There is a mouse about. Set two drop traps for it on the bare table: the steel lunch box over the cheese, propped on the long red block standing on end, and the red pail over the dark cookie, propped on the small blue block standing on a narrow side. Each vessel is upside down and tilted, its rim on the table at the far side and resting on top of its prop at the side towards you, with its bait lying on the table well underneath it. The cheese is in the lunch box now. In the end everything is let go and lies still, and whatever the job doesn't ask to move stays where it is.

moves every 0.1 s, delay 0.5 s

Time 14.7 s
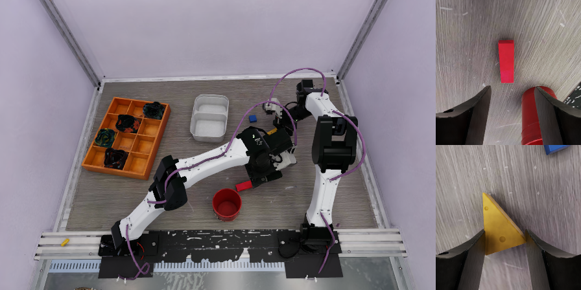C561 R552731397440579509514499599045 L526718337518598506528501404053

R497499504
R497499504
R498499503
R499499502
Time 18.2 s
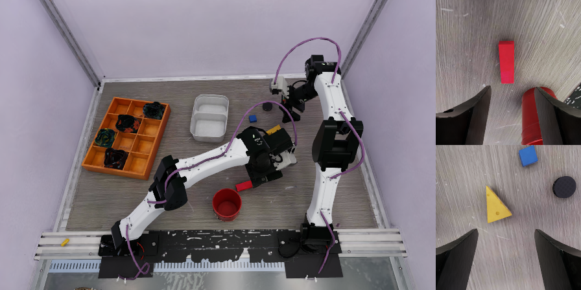C561 R554706400440579510512497599068 L526718338519598507528501404053

R503504498
R502504498
R501504499
R500504499
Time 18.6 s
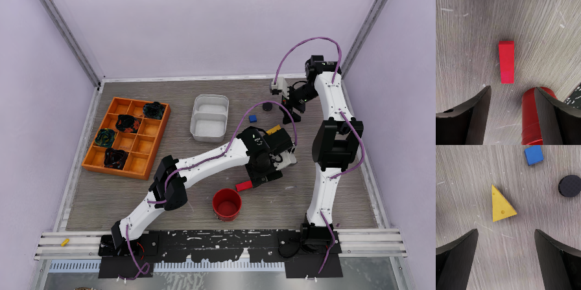C561 R554706399440580508512499599068 L526718338519598507528501404053

R499503499
R499503499
R499503499
R499503499
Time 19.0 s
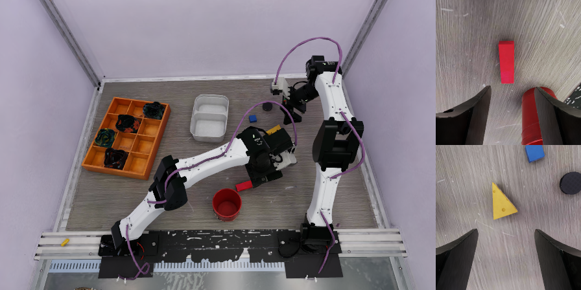C561 R555706398441580508512500599068 L526718338519598507528501404053

R499503499
R499503500
R499502500
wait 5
L500508500
L501517501500500502500
L502531502499500504500
L501544502498500507500
L499544502497500507500
L499541501498500506500
L499533502499500504500
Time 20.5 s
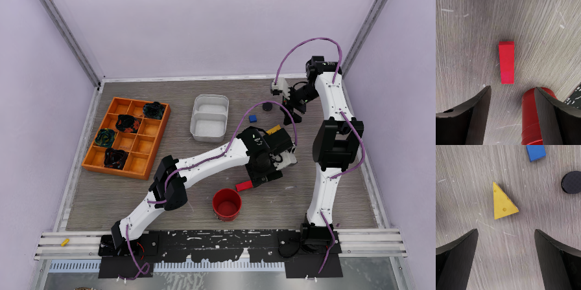C561 R555706398441580507513501599068 L527718338519598507528501404053

L499523502
L498520501
L496515500
L495511499
